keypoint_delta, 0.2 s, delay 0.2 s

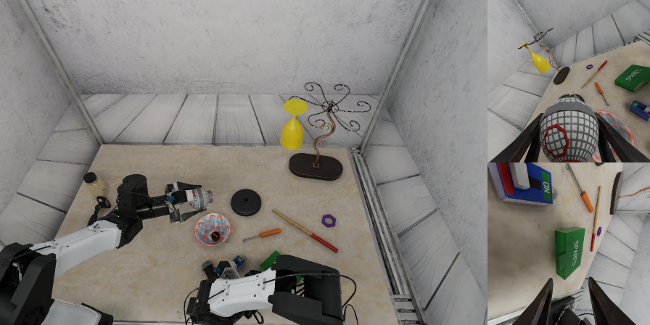R 50 817 264, 52 64 57, 42 -77 47, 50. L -135 683 461, 91 22 36, 23 47 -85, 64. Camera 895, 0 75 66, 100 1 0

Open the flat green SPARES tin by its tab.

R503500492508489511501492502 L500500500498495509503505491
